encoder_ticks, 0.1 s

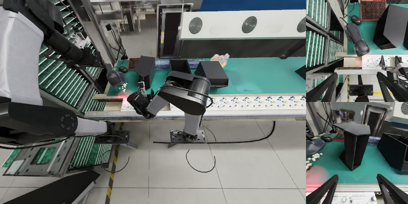R joints 64 107 38 39 64 19, 294 35 81, 97 -6 -23, -3 -99 14, 91. L joints 12 76 98 -84 7 10, 274 270 300, 47 -1 -88, 0 -100 1, 92. Camera -99 -27 565, 52 1 -85, 0 -100 -2
2776,3266,2485,2489,2778,2266,91,2188,2910,3162,1092,2130,2163,92

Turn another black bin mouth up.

2766,3361,2548,2730,2863,2151,92,2188,2910,3162,1092,2130,2163,92
